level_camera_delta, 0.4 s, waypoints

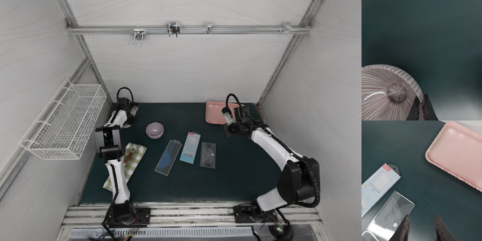R 250 714 527, -26 79 56, 90 -1 43, 32. L -322 832 670, -2 89 46, 96 15 -24, 5. Camera 886, 0 77 63, 100 0 0

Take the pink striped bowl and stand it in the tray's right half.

R478501504496491500508 L516446481500508500495
